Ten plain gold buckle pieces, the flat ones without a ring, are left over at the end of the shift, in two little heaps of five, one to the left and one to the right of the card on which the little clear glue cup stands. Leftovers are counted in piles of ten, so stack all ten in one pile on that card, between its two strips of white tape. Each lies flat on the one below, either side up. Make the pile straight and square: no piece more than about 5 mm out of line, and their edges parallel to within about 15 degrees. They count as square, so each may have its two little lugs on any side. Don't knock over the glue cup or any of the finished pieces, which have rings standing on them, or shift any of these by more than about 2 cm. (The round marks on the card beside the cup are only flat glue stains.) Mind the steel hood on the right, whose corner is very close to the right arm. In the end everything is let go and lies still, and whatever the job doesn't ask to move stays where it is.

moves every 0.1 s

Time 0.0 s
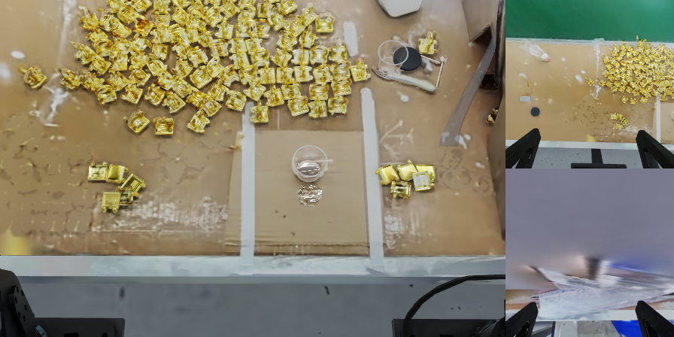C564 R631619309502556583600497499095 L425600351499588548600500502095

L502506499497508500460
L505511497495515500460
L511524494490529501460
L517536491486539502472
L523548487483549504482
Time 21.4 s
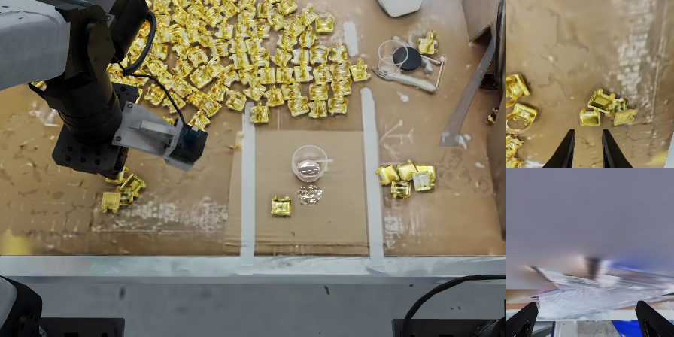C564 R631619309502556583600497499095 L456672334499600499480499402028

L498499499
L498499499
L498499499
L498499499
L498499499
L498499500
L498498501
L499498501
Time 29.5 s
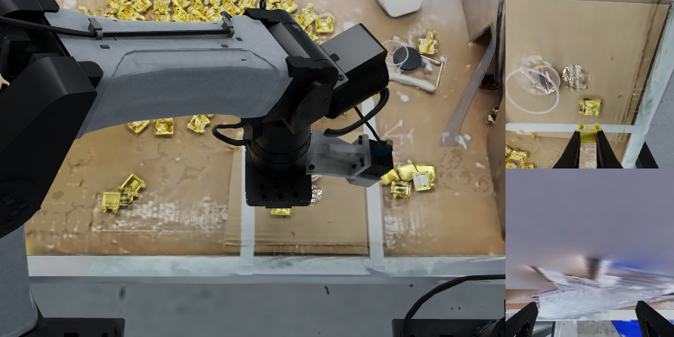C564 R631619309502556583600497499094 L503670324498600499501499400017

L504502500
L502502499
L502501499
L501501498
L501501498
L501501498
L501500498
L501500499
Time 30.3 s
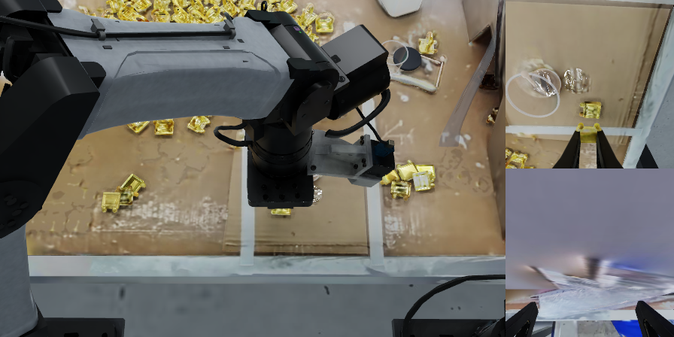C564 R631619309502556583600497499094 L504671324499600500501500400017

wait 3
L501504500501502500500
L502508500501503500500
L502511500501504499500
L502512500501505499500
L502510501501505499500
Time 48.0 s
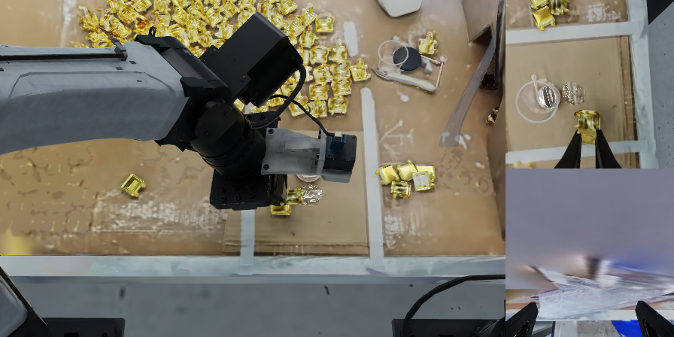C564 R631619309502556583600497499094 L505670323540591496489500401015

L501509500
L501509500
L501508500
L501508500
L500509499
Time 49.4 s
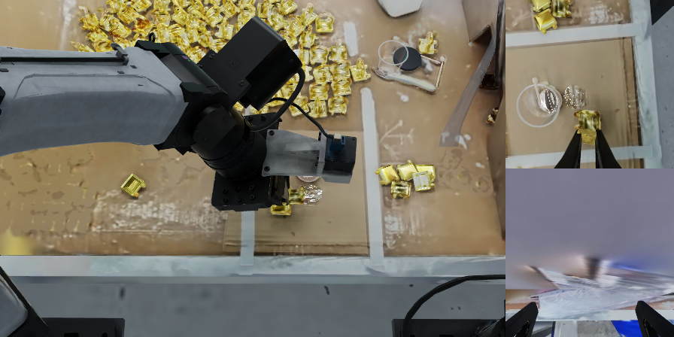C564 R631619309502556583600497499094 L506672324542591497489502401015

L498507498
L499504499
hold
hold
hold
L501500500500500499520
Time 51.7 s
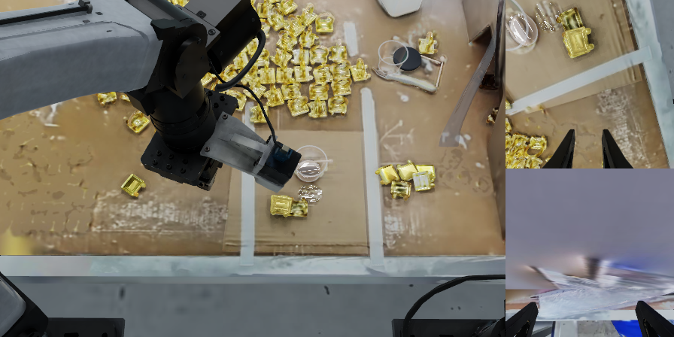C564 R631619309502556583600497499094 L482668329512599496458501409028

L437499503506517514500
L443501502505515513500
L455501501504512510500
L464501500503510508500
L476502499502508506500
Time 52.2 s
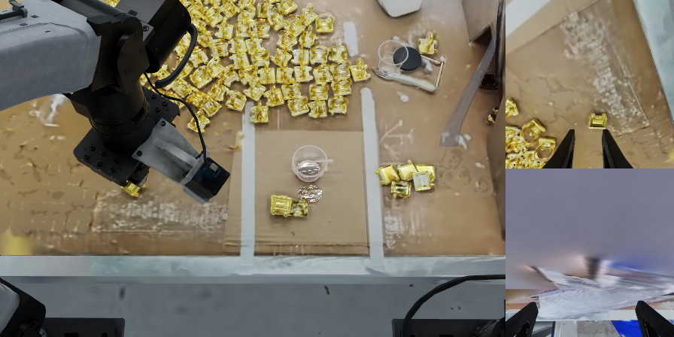C564 R631619309502556583600497499094 L464670330502600499447500415028

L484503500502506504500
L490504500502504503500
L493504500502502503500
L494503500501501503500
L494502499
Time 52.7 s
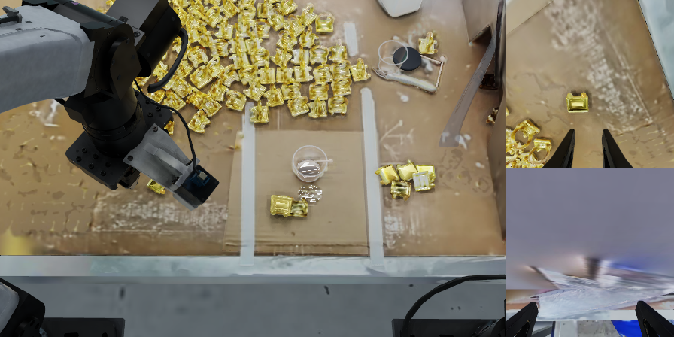C564 R631619309502556583600497499094 L463672331501600500444500417028

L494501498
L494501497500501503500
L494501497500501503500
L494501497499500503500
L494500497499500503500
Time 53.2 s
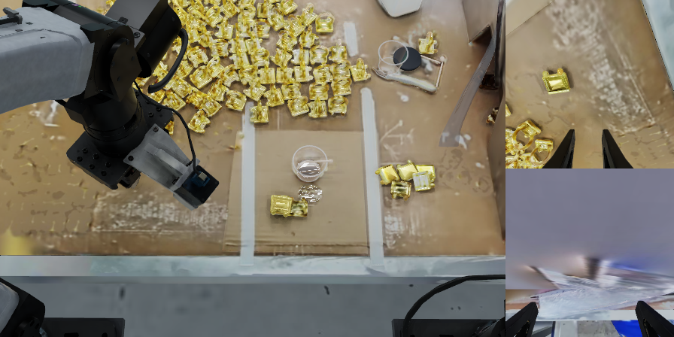C564 R631619309502556583600497499094 L463672331501600501444501417028

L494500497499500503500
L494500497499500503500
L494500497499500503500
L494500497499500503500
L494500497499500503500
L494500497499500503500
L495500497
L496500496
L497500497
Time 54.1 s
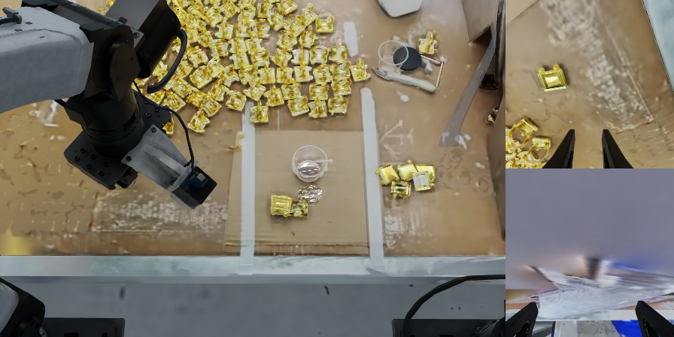C564 R631619309502556583600497499094 L462672331499600501444500417028

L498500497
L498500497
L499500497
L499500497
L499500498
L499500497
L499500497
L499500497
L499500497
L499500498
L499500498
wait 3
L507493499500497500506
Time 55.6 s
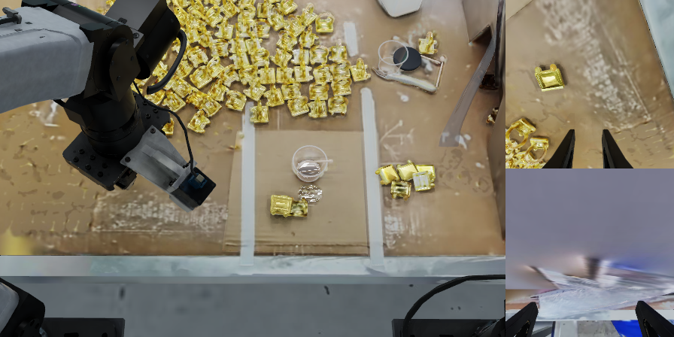C564 R631619309502556583600497499094 L461672330499600500444499417029

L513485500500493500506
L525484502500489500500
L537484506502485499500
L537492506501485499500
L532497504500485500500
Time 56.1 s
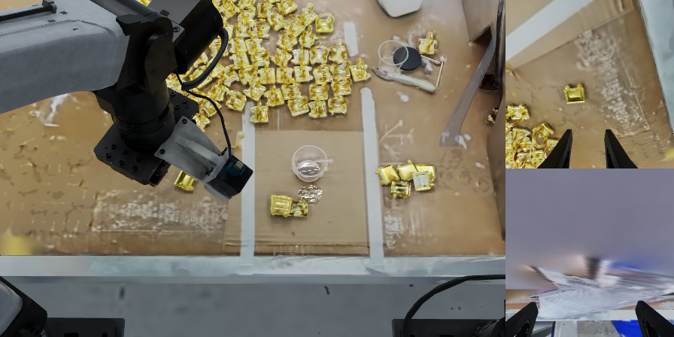C564 R631619309502556583600497499094 L471669330498600499452498412033

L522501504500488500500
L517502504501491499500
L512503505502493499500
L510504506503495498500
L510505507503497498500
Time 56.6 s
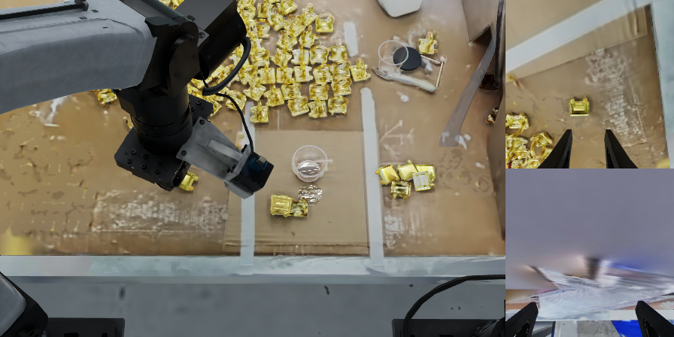C564 R631619309502556583600497499094 L474670330496600498459496409033

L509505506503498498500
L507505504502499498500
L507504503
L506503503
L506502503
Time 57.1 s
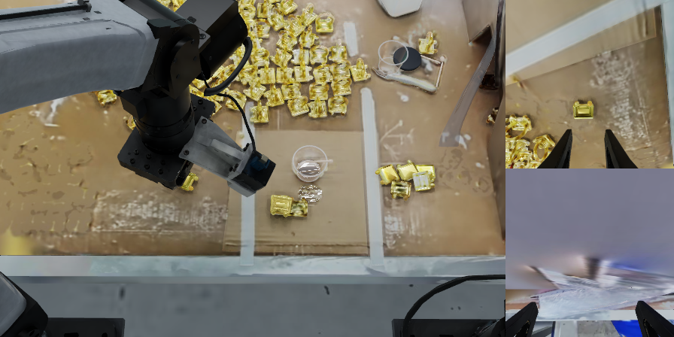C564 R631619309502556583600497499094 L474671331497600499459498409033

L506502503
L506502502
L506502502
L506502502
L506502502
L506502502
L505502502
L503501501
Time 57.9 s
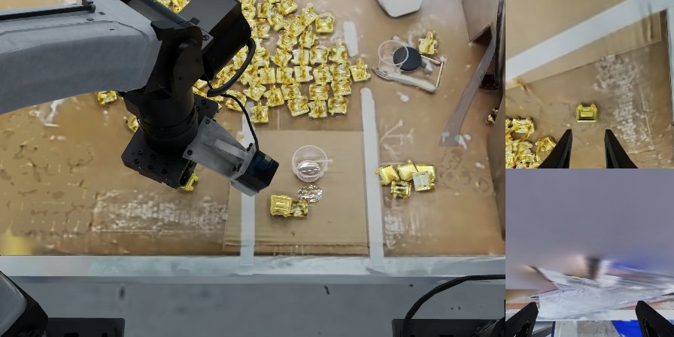C564 R631619309502556583600497499094 L475672331498600500460499409033

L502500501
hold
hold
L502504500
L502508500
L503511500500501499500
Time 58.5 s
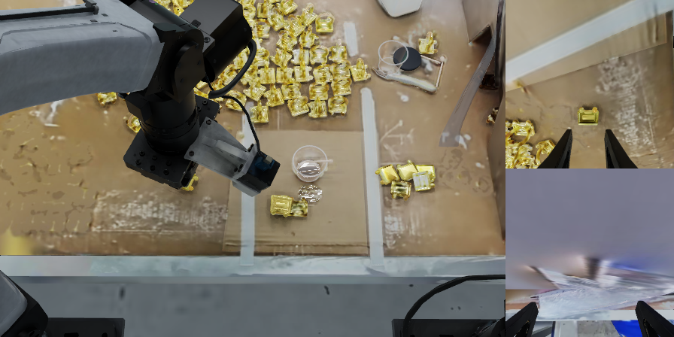C564 R631619309502556583600497499094 L475673331498600500460499408033

L503512501
L504510502501501498500
L504509502501501497500
L503508501
L503507501
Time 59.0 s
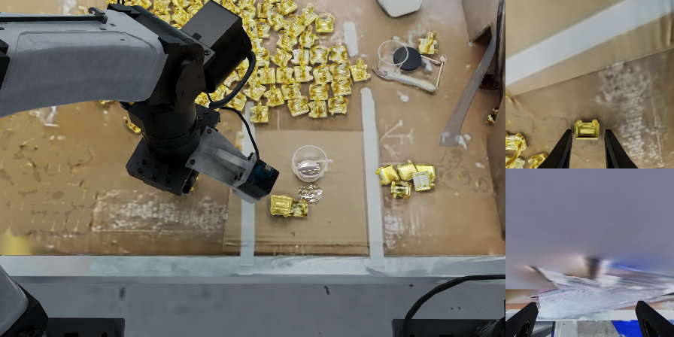C564 R631619309502556583600497499094 L475677331498600500460500408033

L503506501
L503505501
L503503501
L503502500
L502502500
L502502500
L503502500
L503502500
L502502500
L502502500
L503502500
L503502500
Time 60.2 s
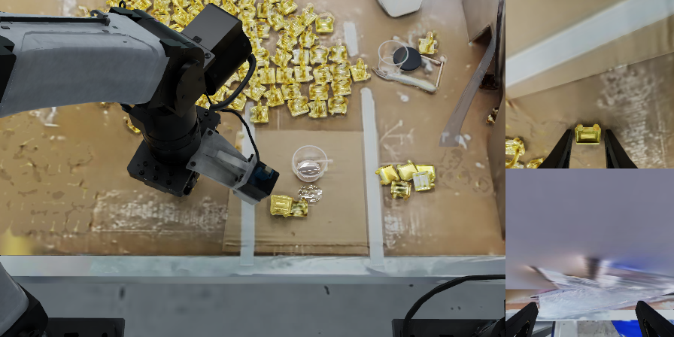C564 R631619309502556583600497499094 L476678332499600501460500408033

L503502500500501499476
L503502500500501499476
L501502499499501499488
L501502499499501499494
L501502499499501499493
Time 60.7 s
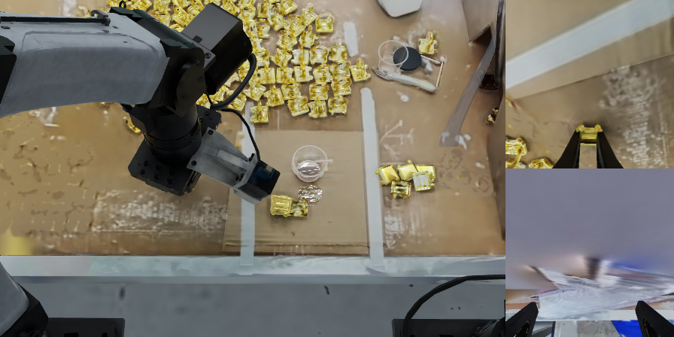C564 R631619309502556583600497499094 L476678332499600501460501408017

L501502499499501499493
L504491503501501498504
L507480507502501497500
L509473504502497497490
L511466502501493498490
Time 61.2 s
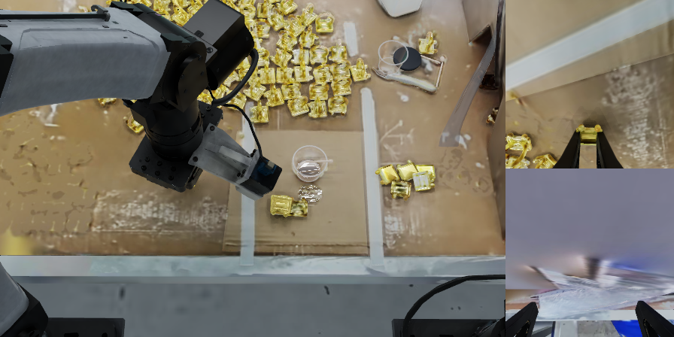C564 R631619309502556583600497499094 L477676333499600501461501408017

L519466494500487499504
L525468487499483500500
L535472483498480501500
L540475482499477501500
L544481484499478501500
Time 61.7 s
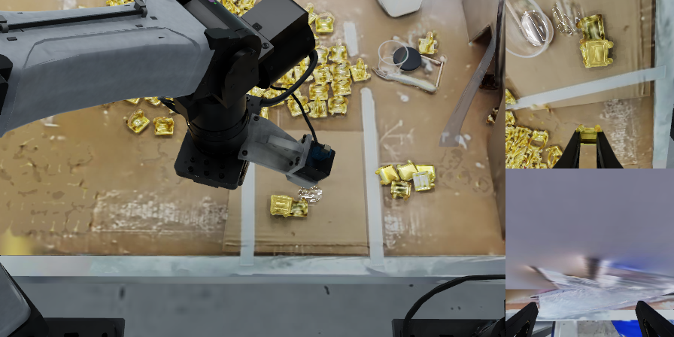C564 R631619309502556583600497499094 L491667328500600502475501403017

L542488484498479502500
L534493488498482502500
L529494491499485501500
L518496495500489501500
L512498497500492500490
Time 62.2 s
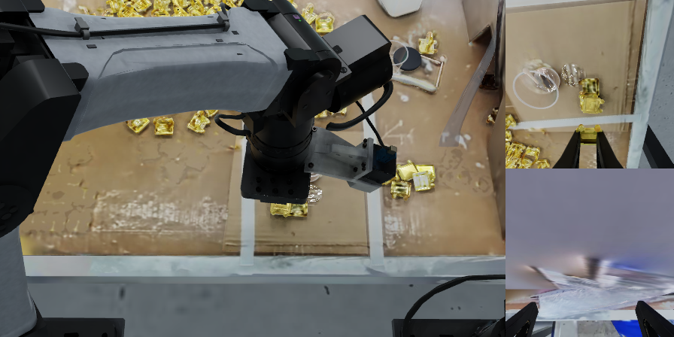C564 R631619309502556583600497499094 L503667324498600500490499401017

L506500499500495500490
L504500501501497499504
L504500502
L504500502
L503500501
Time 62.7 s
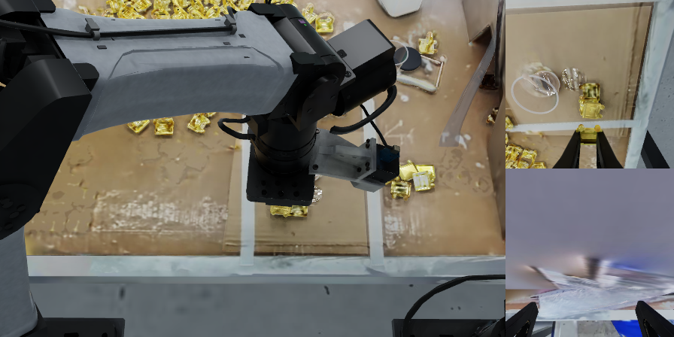C564 R631619309502556583600497499094 L504668324498600500492500400017

L502499500
hold
hold
hold
hold
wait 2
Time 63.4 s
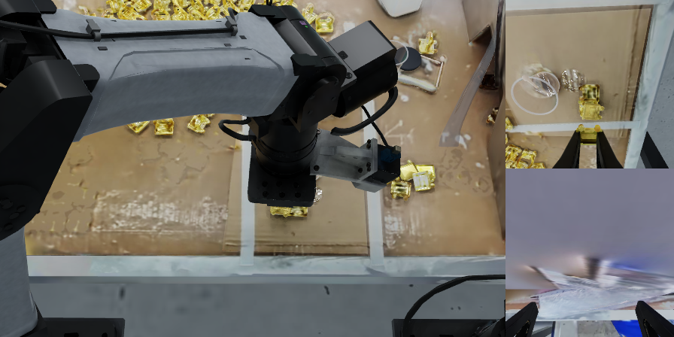C564 R631619309502556583600497499094 L504668323498600500493500400017

hold
hold
L501504501
L502508500
L502511500500501499500
L501514499
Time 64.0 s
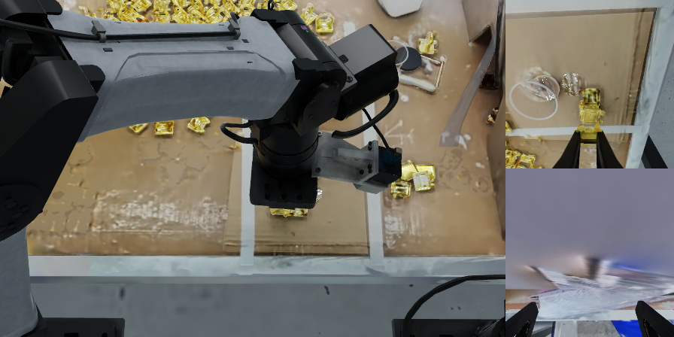C564 R631619309502556583600497499094 L505670323499600500493500400017

L501512499
L502510500500501498500
L502508500
L501508499
L501505500
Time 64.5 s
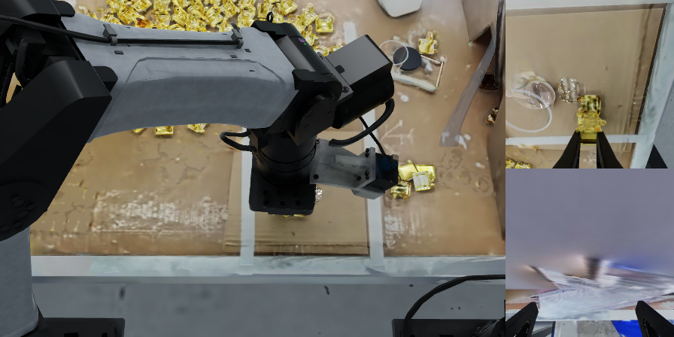C564 R631619309502556583600497499094 L505673323500600501493501400017

L501504500
L500503499
L500502499
L499502499
L499502499
L499502499
L499502499
L499502499
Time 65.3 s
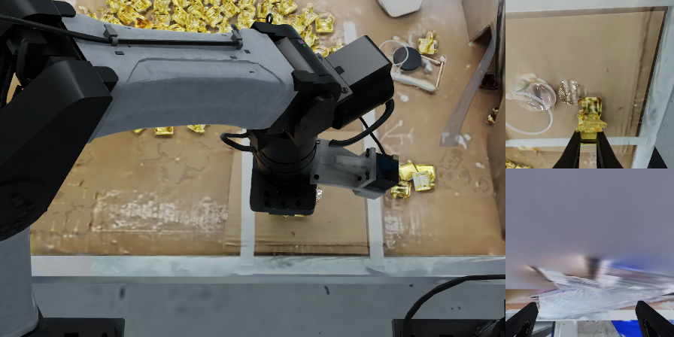C564 R631619309502556583600497499094 L505673323500600501493501400017

L499502499
L499502499
hold
hold
hold
hold
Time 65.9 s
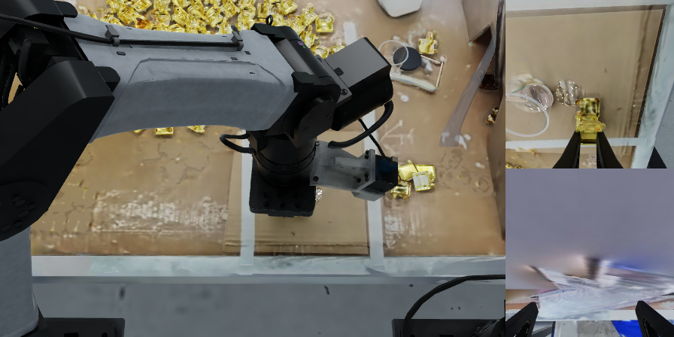C564 R631619309502556583600497499094 L505674323500600500493500400017

L500500501500501500519
L500500501500500500519
L500500501500500500512
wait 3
L501499500500500502500
L503497500
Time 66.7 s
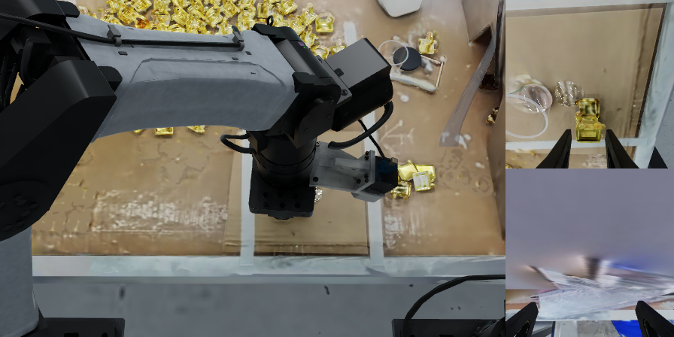C564 R631619309502556583600497499094 L505674323500600500492500400035

L506496500501499506500
L511492501502498508500
L514493501503497510500
L510495501503496512500
L503498500502495512500
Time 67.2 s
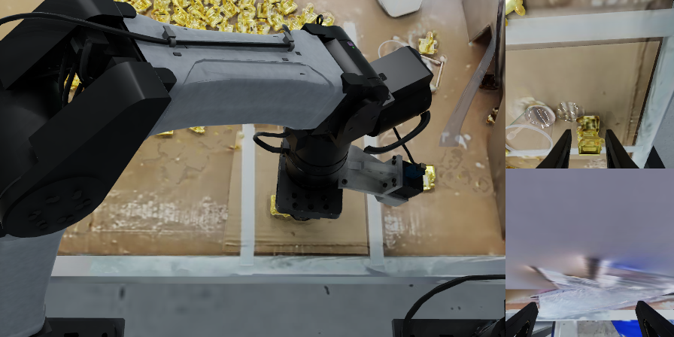C564 R631619309502556583600497499094 L511675323492600500492499400035

L500499500502495511500
L497498500502496509500
L497497501502497506500
L497496502502497504500
L498496502502498503500
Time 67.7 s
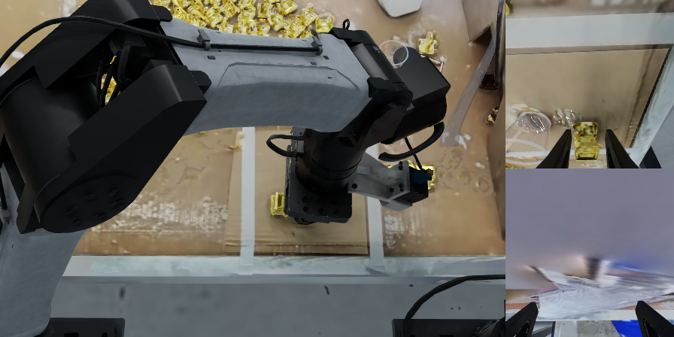C564 R631619309502556583600497499094 L511676322485599499494498400035

L499496502503498503500
L499495503503498502500
L500495503503498502500
L500495502502498502500
L500495502502499502500
L500494502502499502500
L500495502502499502500
L500495502502499502500
L500495502502499502500
L500495502502499502500
L500495502502499502500
L500495502502499502500
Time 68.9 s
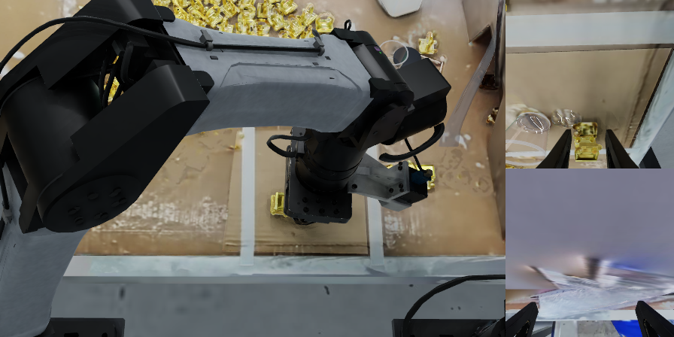C564 R631619309502556583600497499094 L511676322484599499494498400035

L500495502503499502500
L500495502
L499497501
L499498501
L499498501
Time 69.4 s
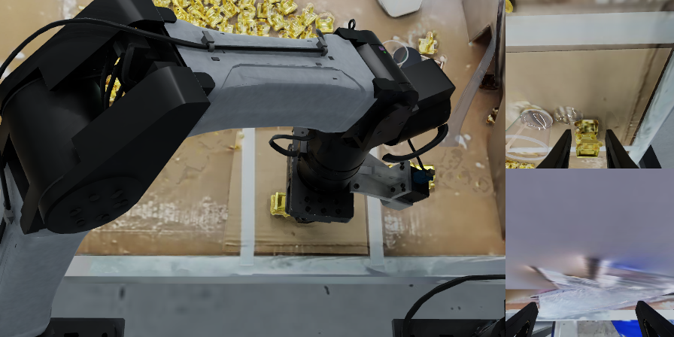C564 R631619309502556583600497499094 L511675322483599500495499400035

L500498501
L500498501
L500498501
L500498501
L500498501
L500498501
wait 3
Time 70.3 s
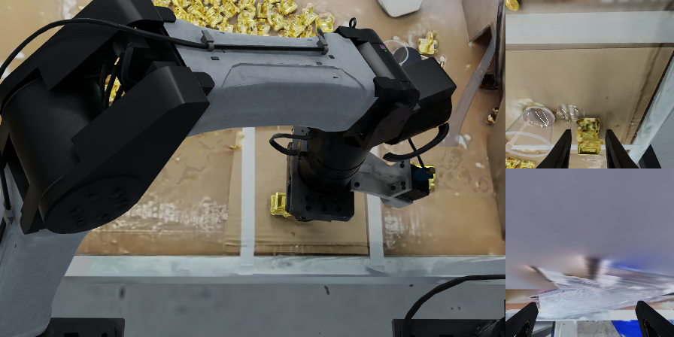C564 R631619309502556583600497499094 L511675323482598501495500400035

hold
L500502500
L500504500
L500506501
L500507501
L500508501
L501509501500499500500
L500509501
L500509501
L501508501
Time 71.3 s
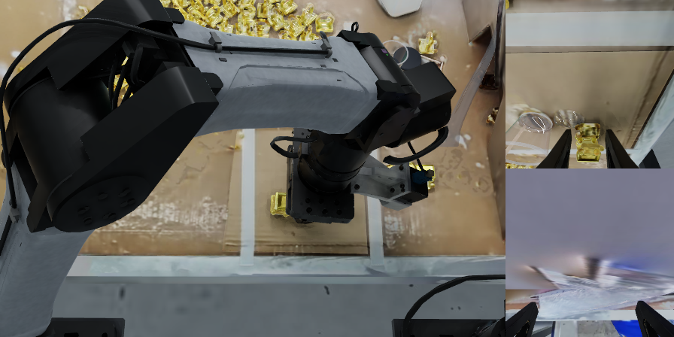C564 R631619309502556583600497499094 L511677323481598501496500400035

L500507501
L500507501
L500506500
L499506500
L499506500
L499506500
L499505500
L499506500
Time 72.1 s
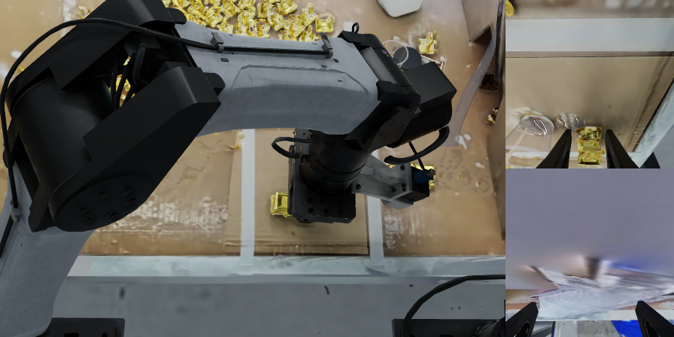C564 R631619309502556583600497499094 L511677323482598501496500400035

L498505500
L498505499
L497505499
L497505499
L497504499
L497504499
L497504499
L497504499
L497504499
L497504499
L497504499
L498503499
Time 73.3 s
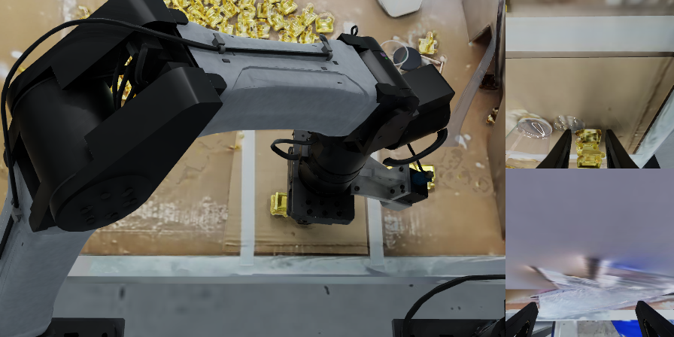C564 R631619309502556583600497499094 L511678323482598501496500400035

L499502500
hold
hold
L500501500500500500475
L500501500500500500475
L500501501500500500487
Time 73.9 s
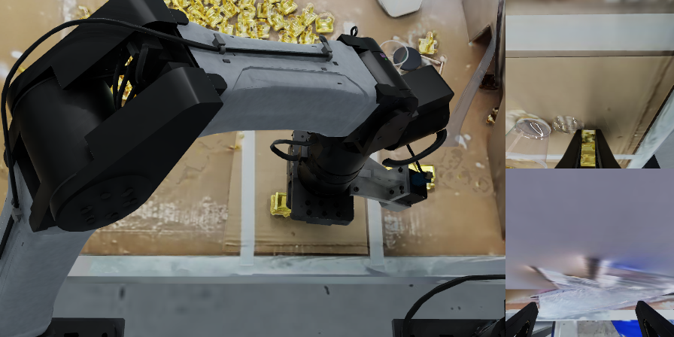C564 R631619309502556583600497499094 L511678323482598501496500400015

hold
hold
hold
L500501501500500499506
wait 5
L504498501
L508495502501500498500
L510493502
L512492502501500499500
L512488501
L510485499500500500500
L505479497
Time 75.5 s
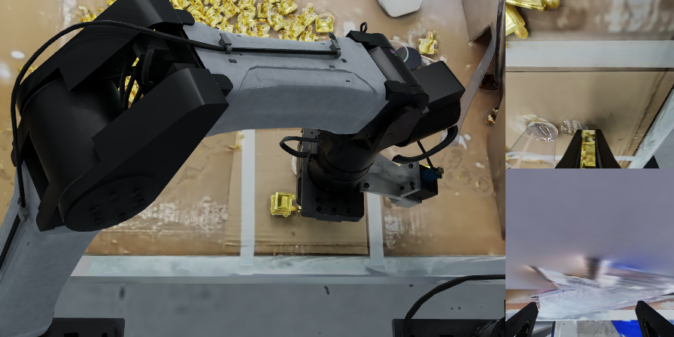C564 R631619309502556583600497499094 L514677324483599502496501400015

L502475498
L498473498
L495470498
L489468499500501501500
L485465500
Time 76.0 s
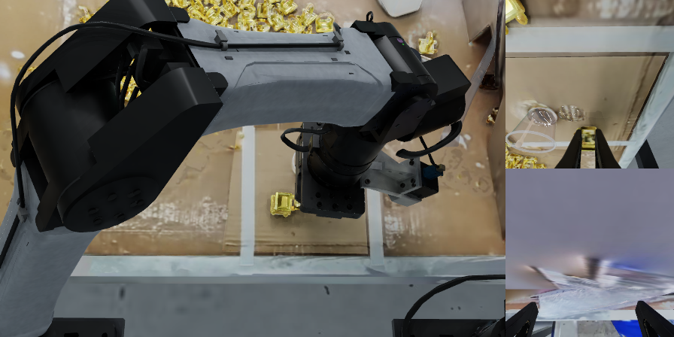C564 R631619309502556583600497499094 L512673323480598500496499400015

L485465502501502498500
L483470502501503499500
L483479502
L485487501
L489490500
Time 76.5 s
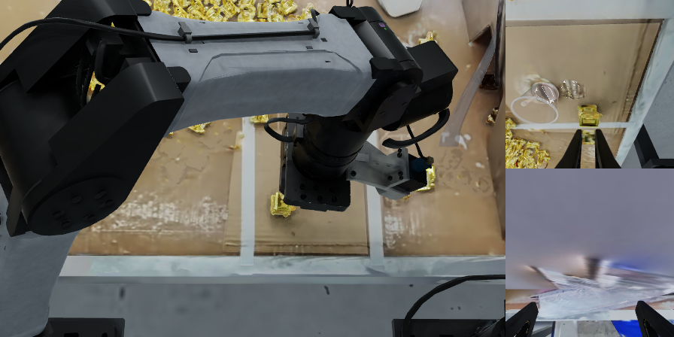C564 R631619309502556583600497499094 L508669323479598500495499400015

L494490501
L497489502501502497500
L500489503501502497500
L501488504501502496500
L501488504502501496500
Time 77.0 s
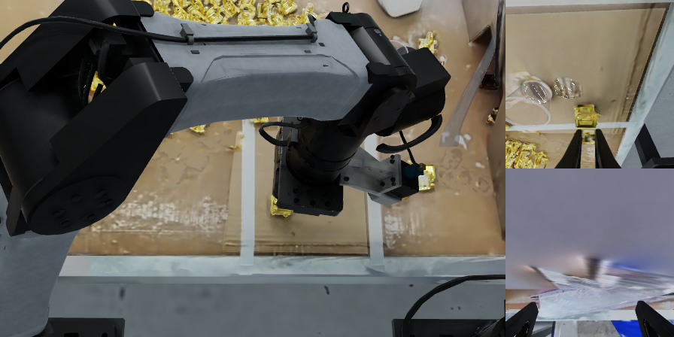C564 R631619309502556583600497499094 L506670322478597499494498400015

L501487504502501496500
L501487503501501497500
L501486503501501497500
L501486503502501497500
L502485503502501497500
L502485503501501497500
L502486503501501497500
L502485503501501497500
L502485503501501497500
L502486503501501497500
L501486503501501497500
L501485503502501497500
L501485503502501497500
L502486503501501497500
L502486503501501497500
L502485503501501497500
L502485503501501497500
L502485503501501497500
L502486503501501497500
L502485503501501497500
L502486503501501497500
L502486503502501497500
L502486503502501497500
L502486503502501497500
L502486503501501497500
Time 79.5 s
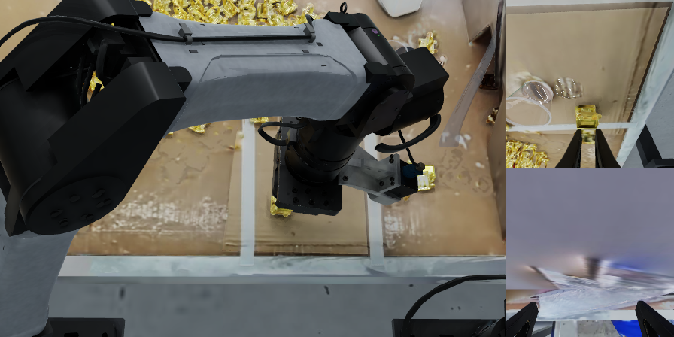C564 R631619309502556583600497499094 L506670323478598500494498400015

L501487502501501497500
L501489502
L501491502
L500492501
L500493501
L500496501
L499500501501500498500
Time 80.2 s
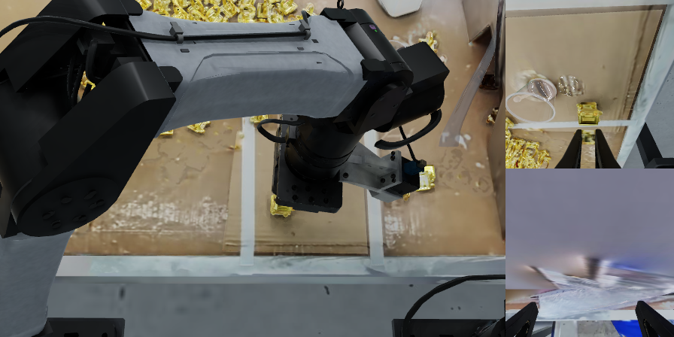C564 R631619309502556583600497499094 L507669323480598501493499400015

L499503501
L498505501501500497500
L500504502501500497500
L501503502501500497500
L502501503501501497500
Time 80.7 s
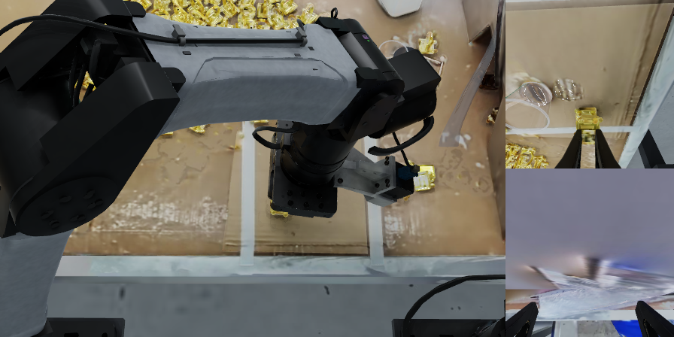C564 R631619309502556583600497499094 L506672323480598501494499400015

L502501502
hold
hold
hold
hold
